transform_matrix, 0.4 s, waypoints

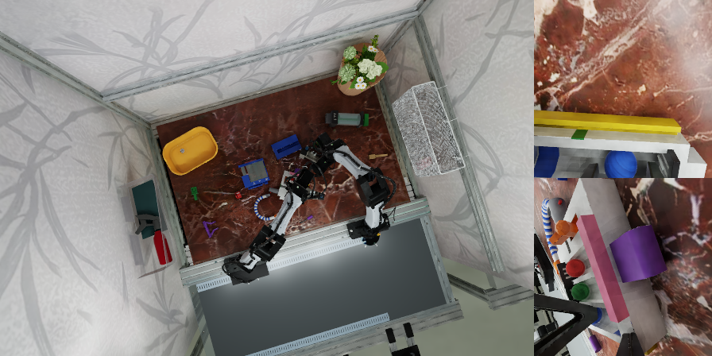R 305 -95 39, -36 68 -64, 30 -56 -77, 0. L 237 -35 38, -12 -21 -97, -89 45 2, 31. Camera 285 116 1378, 5 -1 -100, -27 -96 0
right matrix: 0.885 0.296 -0.358 0.305 0.465 -0.563 0.683 -0.095 0.001 -0.772 -0.636 0.039; gripper: 0.000
left matrix: -0.435 -0.892 -0.123 0.237 -0.868 0.451 -0.206 -0.035 0.240 0.017 -0.971 0.038; gripper: 0.031

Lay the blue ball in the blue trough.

right matrix: 0.884 0.299 -0.359 0.306 0.467 -0.567 0.679 -0.094 0.000 -0.767 -0.641 0.037
left matrix: -0.437 -0.892 -0.117 0.238 -0.862 0.453 -0.228 -0.039 0.256 0.001 -0.967 0.065; gripper: 0.036
